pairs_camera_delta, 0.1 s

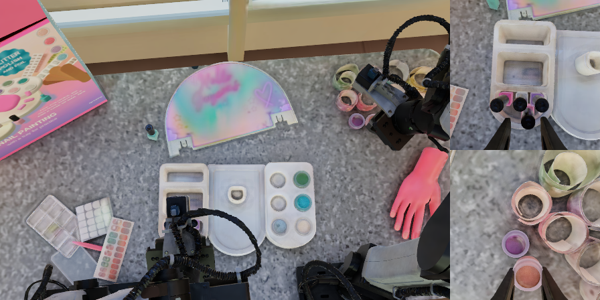R 293 -54 818, -24 1 97, 72 -68 18, 27. L -70 149 724, -3 -34 94, 100 -5 2, 31. Camera 815, 0 -25 -97

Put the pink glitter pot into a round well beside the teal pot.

R: position x=-27 y=+1 z=-42 rotation rx=+1.5 ry=+0.4 rz=+5.3 grip=-5 | L: position x=-1 y=-8 z=-23 rotation rx=-0.1 ry=+0.0 rz=+0.1 grip=+1
